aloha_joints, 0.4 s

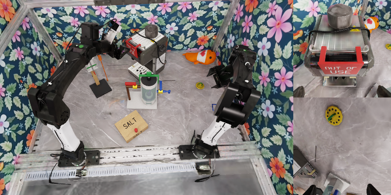R joints -28 94 86 -73 -22 47, 321 -400 182, 29 27 -92, -90 -25 -35, 60. L joints -20 102 102 -28 27 13, 467 61 325, 59 -67 -46, -75 -66 0, 89. Camera -188 -35 875, 53 -2 -85, -5 -100 -1
[-0.344, 1.772, 1.774, -0.496, 0.469, 0.229, 0.98, -0.485, 1.647, 1.508, -1.266, -0.392, 0.822, 0.66]

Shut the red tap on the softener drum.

[-0.343, 1.772, 1.774, -0.506, 0.469, 0.235, 1.00, -0.593, 1.694, 1.516, -1.419, -0.257, 0.700, 0.76]
